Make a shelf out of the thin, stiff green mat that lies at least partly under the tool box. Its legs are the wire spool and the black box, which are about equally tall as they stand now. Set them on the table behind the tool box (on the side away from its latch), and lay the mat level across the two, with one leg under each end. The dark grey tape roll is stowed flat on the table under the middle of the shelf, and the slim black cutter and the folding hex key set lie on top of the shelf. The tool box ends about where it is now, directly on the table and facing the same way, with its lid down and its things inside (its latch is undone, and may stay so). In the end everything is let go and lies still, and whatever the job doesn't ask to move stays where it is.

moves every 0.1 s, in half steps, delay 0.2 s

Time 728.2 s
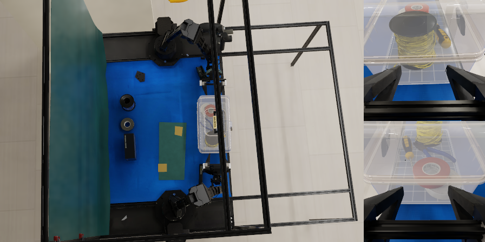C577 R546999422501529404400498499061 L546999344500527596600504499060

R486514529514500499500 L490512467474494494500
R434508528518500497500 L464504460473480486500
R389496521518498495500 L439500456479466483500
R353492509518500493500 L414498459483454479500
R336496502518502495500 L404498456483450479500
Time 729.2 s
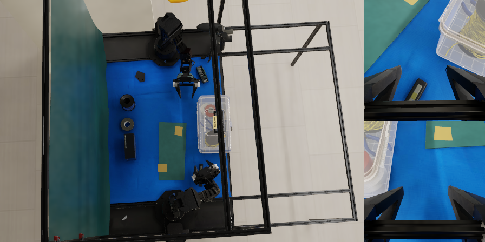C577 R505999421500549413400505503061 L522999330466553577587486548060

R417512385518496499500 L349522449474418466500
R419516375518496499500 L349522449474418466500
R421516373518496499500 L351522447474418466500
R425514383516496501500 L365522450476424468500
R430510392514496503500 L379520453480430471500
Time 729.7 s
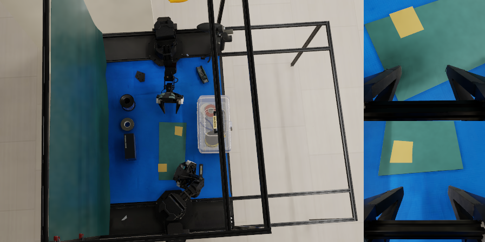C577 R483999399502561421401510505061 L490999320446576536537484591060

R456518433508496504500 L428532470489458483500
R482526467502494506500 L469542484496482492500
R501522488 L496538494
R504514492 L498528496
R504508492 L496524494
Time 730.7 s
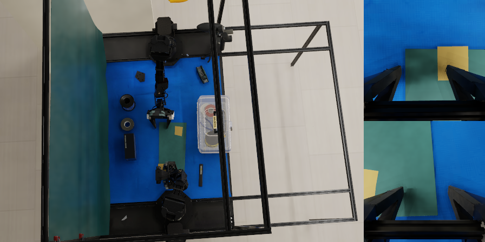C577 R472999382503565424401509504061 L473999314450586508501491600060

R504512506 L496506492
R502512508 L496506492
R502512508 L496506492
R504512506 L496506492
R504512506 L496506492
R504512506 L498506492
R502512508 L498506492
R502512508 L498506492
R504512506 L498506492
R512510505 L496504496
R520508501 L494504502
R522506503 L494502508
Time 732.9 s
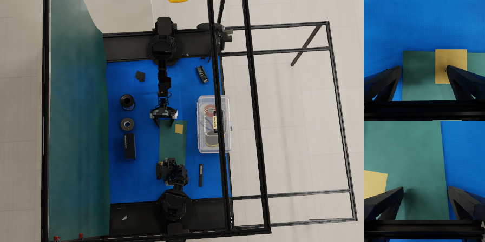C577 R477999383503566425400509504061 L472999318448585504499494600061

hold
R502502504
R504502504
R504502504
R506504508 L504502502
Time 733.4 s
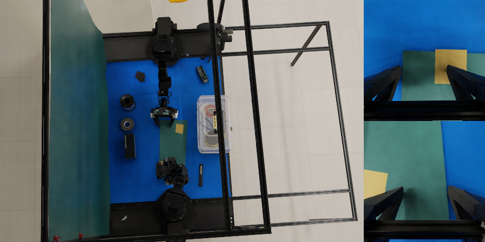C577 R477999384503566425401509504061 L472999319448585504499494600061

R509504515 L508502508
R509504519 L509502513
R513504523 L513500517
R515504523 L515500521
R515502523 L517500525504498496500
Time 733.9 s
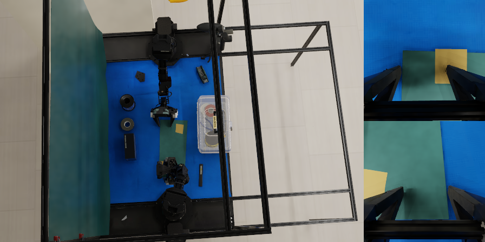C577 R477999384503565424401509504061 L472999319447585504499495600061

R517502525504496500500 L518500529504498496500
R517502525 L518500527504500496500
R517502523 L520500529504500494500
R519502523 L520500529506500496500
R519502523 L522500531506500496500
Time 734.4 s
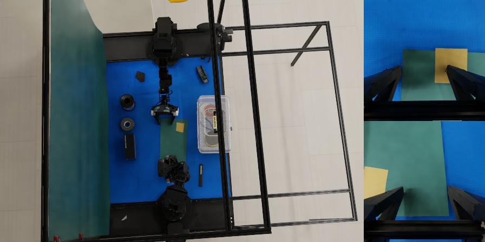C577 R478999387503565424400509504061 L474999321447585502498497600061

R520502527 L522500531506500496500
R520502527 L524500532506500494500
R519502525 L524500532504500494500
R519502525 L524500532506500494500
R518504527 L522500531506500494500
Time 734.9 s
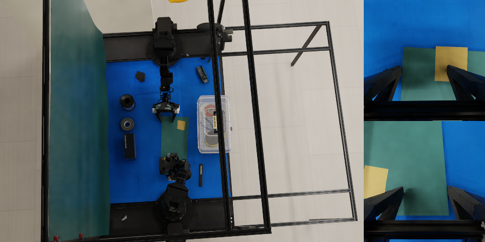C577 R480999391503566425400509504061 L476999324447585502498496600061

R518504527 L524500532506500494500
R519502525504496500500 L524500532504500496500
R519502525504494500500 L524500532504500496500
R518502527 L524500532506500496500
R518502527 L522500529506500494500
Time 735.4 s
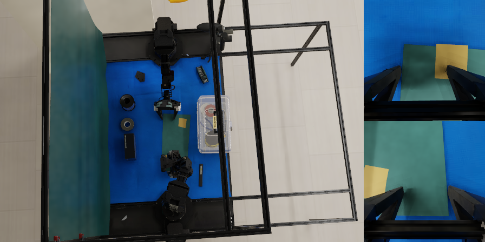C577 R482999394503566425400509504061 L478999328447585502497496600061

R518502527 L524500530504500494500
R518504527 L524502532504500494500
R519502525 L524500532504500494500
R500500500500500500500 L500500500500500500500
R500500500 L500500500
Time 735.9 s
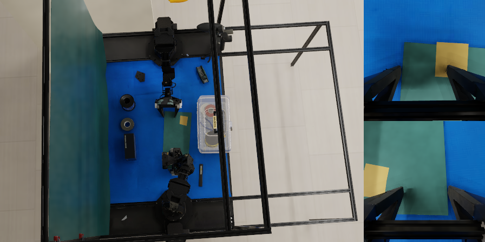C577 R483999398504566425400509503061 L480999331448585502497496600061

hold
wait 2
R502502498 L506502504502498498500
R502502494 L510500509
R504500492 L511500513502498496500
R504502492 L513500515502498494500
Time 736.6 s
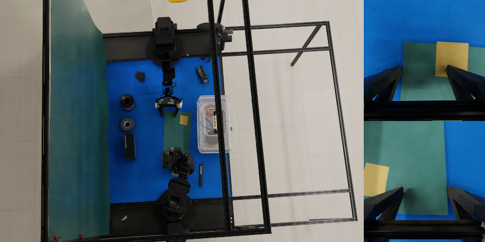C577 R484999399504566425400509502061 L480999332447585502497496600061

R506502492 L517498519504498494500
R506502492 L519500521504498494500
R508502492 L521500523504500494500
R508502494 L523498525506502492500
R510502495 L526498532506504492500
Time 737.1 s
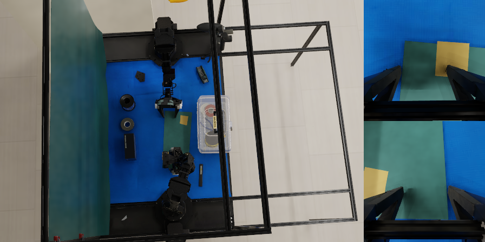C577 R484999397504566425401509504061 L481999332447585500495498600061

R510502495 L528498534507504490500
R512502495 L530500534507504490500
R500500500500500500500 L500500500500500500500
R500500500 L500500500
L500500500
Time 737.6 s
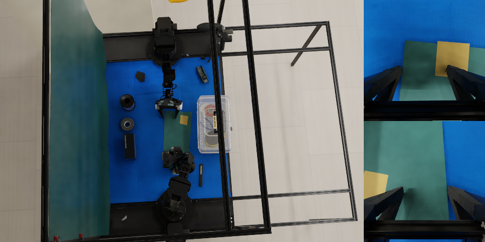C577 R484999396503566425401510504061 L481999332447585499494498600061

hold
L500496498510508493500
R504502498 L504492498521516487500
R504502498 L506494502517512489500
R504502496 L506494506508504492500
R506502494 L507498510
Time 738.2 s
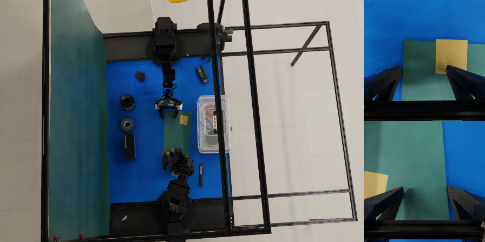C577 R484999396503566425401510504061 L481999332451587508500492600061

R508502494 L507496512
R508502494 L509498515
R508502494 L513498517
R510502495502496500500 L515496521504498496500
R512502495 L517496525504498494500
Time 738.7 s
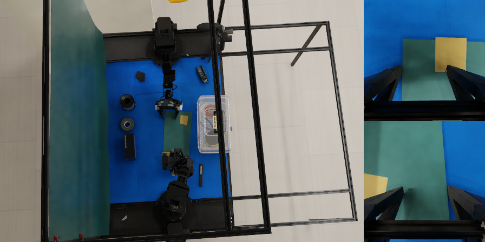C577 R484999395503565424401510505061 L482999332452587508501491600061

R510502495 L519496525504498494500
R512502495 L519496525504500494500
R512502495 L519496525506500494500
R514502495 L519498525506500496500
R514502495 L521498525504500496500
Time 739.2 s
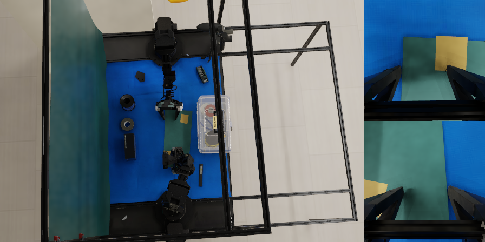C577 R484999394503566425401510504061 L483999334453588507499491600061

R514500495 L521496525504500494500
R516500495 L521496525504500494500
R516502495502496502500 L521496525504500494500
R516502495 L521496525504500494500
R516502497 L521498525504500494500
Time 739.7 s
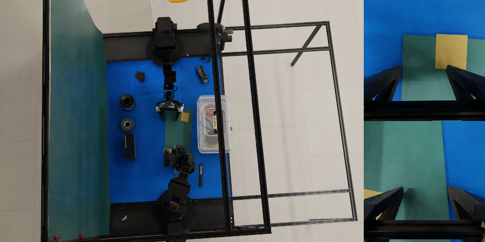C577 R485999393503566425401510504061 L485999336453588507499491600061

R516502497 L521496525506500496500
R518500497 L521496525506500496500
R518500495 L523496525504498494500
R518502497502494500500 L523498525504498494500
R520502497502494500500 L523496525504500494500
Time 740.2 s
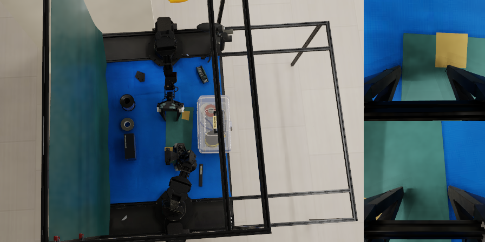C577 R486999392503566425400509504061 L487999339454589507498491600061

R518500497 L523498523504500494500
R518502497 L523498525506500494500
R520500497 L523496525506500494500
R520502497 L523496525504500494500
R520502497 L523498525504500494500
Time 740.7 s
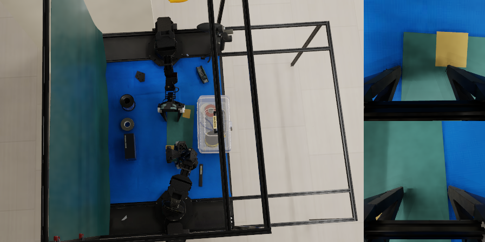C577 R488999391504566425400509503061 L489999341455589507497491600061

R520502497 L523498523504500494500
R520500497 L523496523504500494500
R520500497502494500500 L523496525504500494500
R522502497502494500500 L523496525504500494500
R522500497 L525496526506498494500
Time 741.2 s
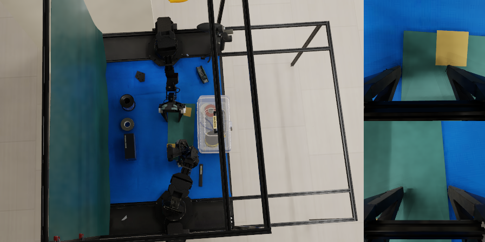C577 R489999391504566425400509503061 L491999344456590506496491600061

R522502497 L523498525506498494500
R520502499 L521498519504500494500
R516502499 L517498517504500494500
R516500499 L513496515504500496500
R514502501 L513496513504500496500
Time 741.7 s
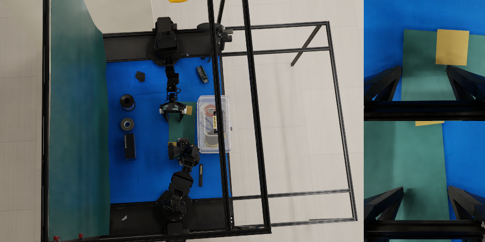C577 R490999390504567425400509503062 L493999346457590506495491599061

R514502499 L513496513506500496500
R514502501 L513496513506500496500
R514502501 L513496513506500496500
R514500501 L513496513506500494500
R514500501 L513496513504500496500
R512502501 L513498513504500496500
R510500501 L513496513504502496500
R510502501 L513498513506502496500
R508500502 L513498513506502496500
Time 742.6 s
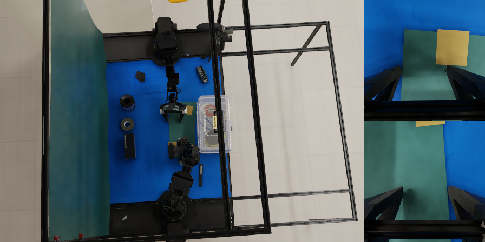C577 R491999390505567426400509502062 L493999346457590506495491599061

R506500502 L511498511504500496500
R506500500 L511498511504500496500
R506500500 L511498511504500496500
R506502502 L511498511504500496500
R506502502 L511498513504500496500
R506502502 L511498513504500496500
R506502502 L511496511504500496500
R506502502 L511496511504500496500
R506502502 L511498513504500496500
R506502502 L511498513504500496500
R512502501 L505482486504500496500
R518502497 L500464464504500496500
R520500495 L498448440
R518500495 L496442428
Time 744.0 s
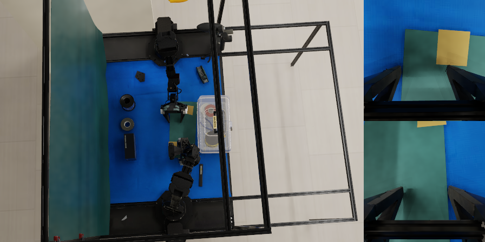C577 R492999390505567426400509501062 L493999345458591506495491599061

R499482522 L513448423511524509500
R489464547 L531454424519548519500
R489448577498500502500 L554462429522564529500
R489438589492502504500 L566468436524570534500
R511448611486506505500 L577476461524572534500
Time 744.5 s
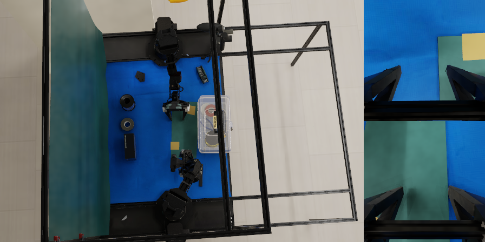C577 R495999393506568427400509500062 L495999330456588517507485599061

R534460628480506507500 L581482485526572534500
R556472628478508507500 L582490509526572536500
R561478618477510509500 L583496523526572536500
R581486587474510506500 L588498539524570536500
R601490558472510504500 L593502550524570536500
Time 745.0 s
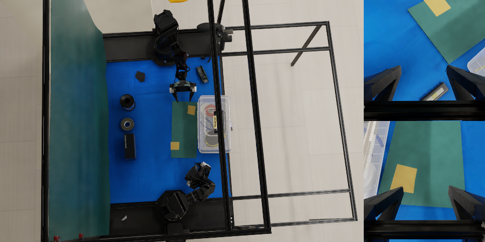C577 R506999420505560420400503496062 L514999323458567561567478571061

R617498519472510502500 L599502556526570534500
R631498490470510500500 L607500557526572532500
R620498475472510498500 L605500552524570530500
R608498474474508498500 L601498548523564525500
R559496480484508499500 L566494532515540515500
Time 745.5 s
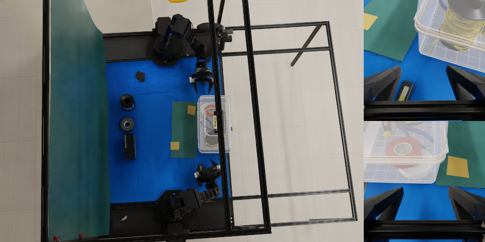C577 R535999429502542409400499497062 L533999334483546587597494522061

R517494483492506500500 L531492520508516504500
R493492482496506500500 L509490513
R487492483498506500500 L503490510
R485492483498506500500 L504490508
R485490483496506500500 L502490508
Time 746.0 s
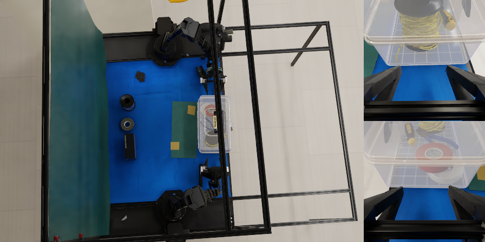C577 R547999428502535406400499497062 L544999338501540592600503498061

R487492485498506500500 L502492506
R493494490 L500492504
R496496496 L502492502
R498496500 L502496502
R500496500
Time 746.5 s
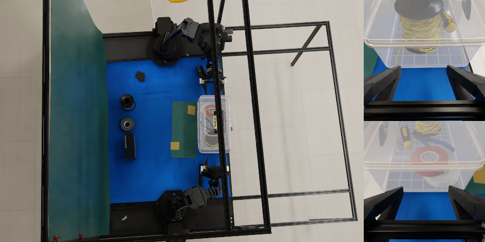C577 R546999426500534406400498500062 L544999339501539592600502499061

R500496500
R500496500
hold
hold
hold
hold
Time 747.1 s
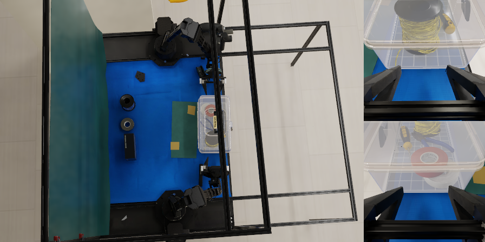C577 R546999426500534406400499500062 L544999339501539592600501499061

R502498494496500500500 L502500508506500500500
R505498486492502500500 L503500516514500501500
R509498479490502499500 L504502526520502501500
R510504475490502501500 L506502530522502503500
R507500480494502502500 L505496524514502503500
R503492484 L503488516506502502500
R501486486 L501480512
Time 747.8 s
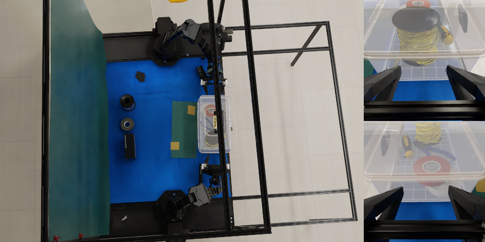C577 R547999423499529404400499501062 L545999343501529596600501498061

R499476484 L501470516
R499466482 L499458516
R497456480 L497450518
R481450479494502496500 L479448517506496496500
R463444478494504494500 L463446516506496496500
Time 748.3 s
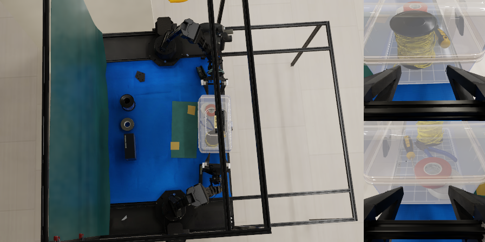C577 R548999423499530405400496500062 L546999344503529596600503496061

R425458477494504496500 L425460516506496500500
R393474474496506498500 L395476514506494500500
R377484475496506498500 L379486513504494500500
R371486472496506498500 L375488513504494500500
R371486474494506500500 L373488512506494500500
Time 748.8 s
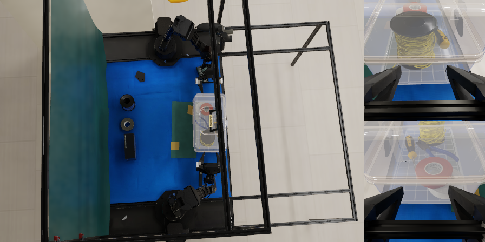C577 R538999423501530405400498498062 L536999344504529596600502495061

R371486474494506500500 L375486513506494500500
R373484474494506500500 L377486513506494500500
R375482474492506500500 L379484511508494500500
R377482477492504500500 L383482511508494500500
R381482479492504500500 L389480511508496498500
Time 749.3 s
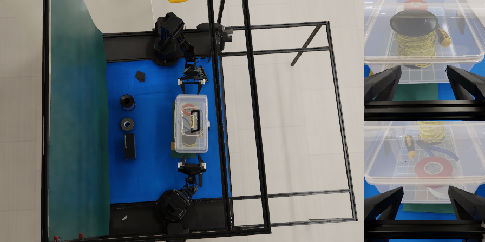C577 R513999422501532405400499499062 L511999343503531595600502497061

R393482480492502500500 L397478512510498501500
R403482482492500500500 L405478510510500501500
R403482482492500502500 L407478512510500501500
R401482482492500502500 L407478510510502501500
R397484484494500500500 L401478512510502499500
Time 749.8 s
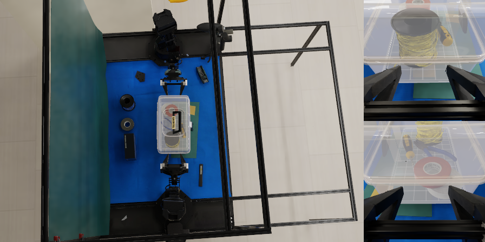C577 R488999421500532405400500500062 L487999342500532595600501499061

R393488488 L395478516510502501500
R402492490 L403482518510502501500
R413492485494500502500 L413490515508502502500
R451506483494498500500 L449504513508504500500
R477520483494496500500 L477516513508504500500
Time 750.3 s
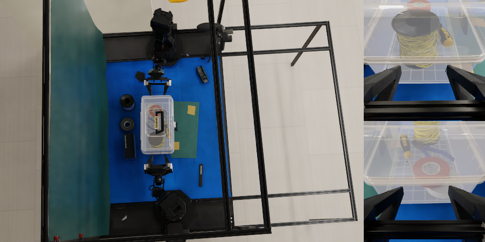C577 R466999421499531405400501501062 L465999342499530595600499502061

R497516484494496500500 L497514512508504500500
R499508484494498500500 L499506512506504500500
R499504486494498500500 L499504510506502500500
R499504488494498500500 L499504510506502502500
R499504488494500502500 L499504510508502502500
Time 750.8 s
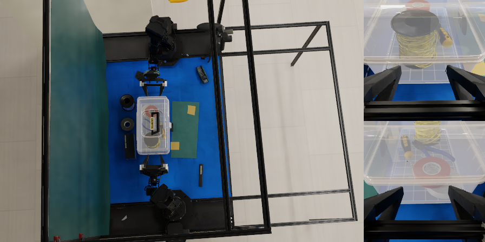C577 R461999421500531405400501501062 L461999342500530595600498501061

R497506490 L499504510506502502500
R496510494 L500506504
R498512498 L502512498
R499514514504500498500 L503518484488500497500
R498518530512502497500 L506520468474500496500
